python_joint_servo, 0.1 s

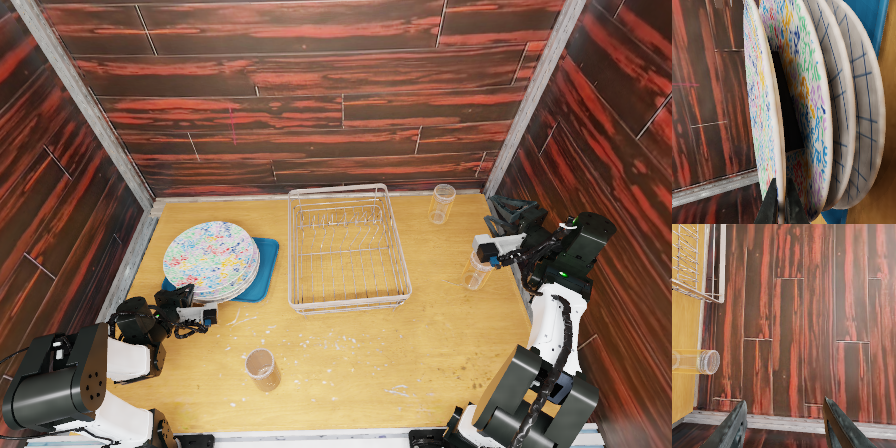R joints -36 79 59 9 -66 -100, 383 -396 335, 86 50 -8, 7 5 100, 56. L joints 13 91 14 56 25 100, 358 319 86, 92 -21 -33, -31 9 -94, 5. Camera -110 -69 898, 64 0 -77, -2 -100 -2
right.servo_j([-0.636, 1.383, 1.036, 0.158, -1.151, -1.743])
right.gripper.move(0.056)
left.servo_j([0.225, 1.591, 0.250, 0.975, 0.432, 1.747])
left.gripper.move(0.005)

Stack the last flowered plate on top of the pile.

left.servo_j([0.224, 1.588, 0.250, 0.971, 0.469, 1.744])
left.gripper.move(0.000)
